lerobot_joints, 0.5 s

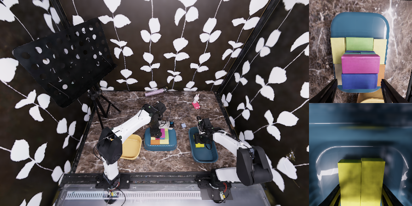R joints 9 81 40 -37 2 9, 250 -270 20, 21 0 -98, -1 -100 0, 59. L joints -41 104 93 -69 9 48, 265 36 135, 0 -22 -97, -100 0 0, 75. Camera -101 71 899, 62 -2 -78, -1 -100 2
{"right_j1.pos": 9.0, "right_j2.pos": 81.0, "right_j3.pos": 39.8, "right_j4.pos": -36.8, "right_j5.pos": 2.1, "right_j6.pos": 9.1, "right_grip.pos": 63, "left_j1.pos": -41.0, "left_j2.pos": 103.8, "left_j3.pos": 92.8, "left_j4.pos": -68.8, "left_j5.pos": 8.7, "left_j6.pos": 47.9, "left_grip.pos": 79}

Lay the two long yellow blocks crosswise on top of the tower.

{"right_j1.pos": 9.0, "right_j2.pos": 80.2, "right_j3.pos": 39.8, "right_j4.pos": -37.1, "right_j5.pos": 2.1, "right_j6.pos": 9.2, "right_grip.pos": 52, "left_j1.pos": -33.6, "left_j2.pos": 89.5, "left_j3.pos": 86.8, "left_j4.pos": -75.0, "left_j5.pos": 9.1, "left_j6.pos": 50.1, "left_grip.pos": 53}
